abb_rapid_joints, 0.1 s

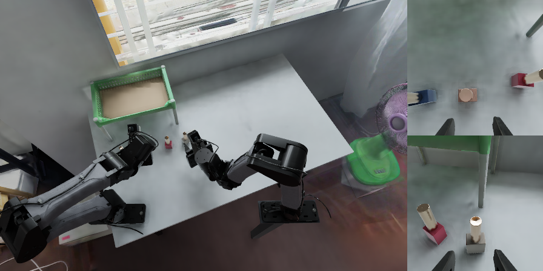R joints 66 108 35 51 32 12, 256 46 75, 81 49 -33, 52 -86 1, 41. L joints -44 50 29 -38 -28 -41, 212 224 103, 65 4 -76, 9 -100 2, 40. Camera -175 -8 937, 47 0 -88, -2 -100 -1
T_ROB_R: MoveAbsJ [65.8,108.0,35.1,51.2,32.5,11.5], vmax, fine, tool0;
T_ROB_R: g_MoveTo 41.1;
T_ROB_L: MoveAbsJ [-43.5,50.0,28.9,-38.2,-27.6,-41.1], vmax, fine, tool0;
T_ROB_L: g_MoveTo 40.0;

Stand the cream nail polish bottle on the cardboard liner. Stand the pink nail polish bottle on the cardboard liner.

T_ROB_R: g_MoveTo 41.6;
T_ROB_L: MoveAbsJ [-42.6,50.3,29.1,-39.6,-27.8,-40.5], vmax, fine, tool0;
T_ROB_L: g_MoveTo 40.8;
